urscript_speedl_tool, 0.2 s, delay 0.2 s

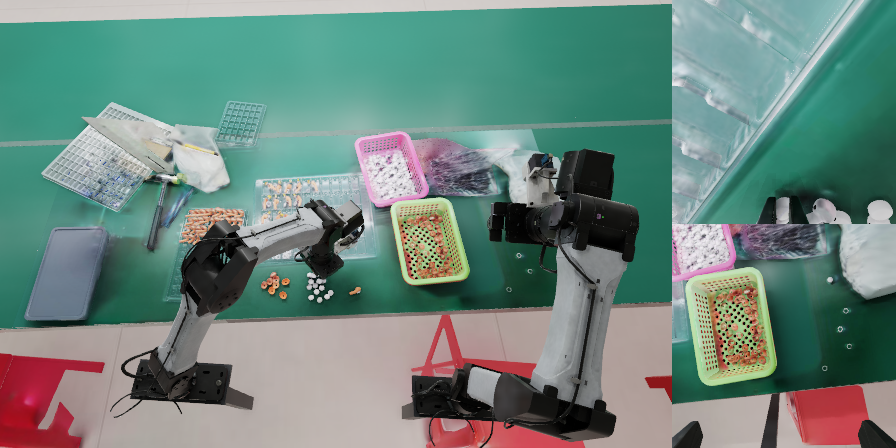R 333 655 341, 2 89 45, 100 1 -7, 95. L -43 958 369, -7 100 -5, 62 0 -79, 10. Camera 976, 0 89 46, 100 0 0

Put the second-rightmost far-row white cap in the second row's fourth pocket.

speedl(in_tool([0.000, 0.000, 0.000, 0.00, 0.00, 0.00]), a=5) # right
rq_move(0) # right
speedl(in_tool([-0.007, 0.000, -0.049, 0.00, 0.01, 0.00]), a=5) # left
rq_move(237) # left
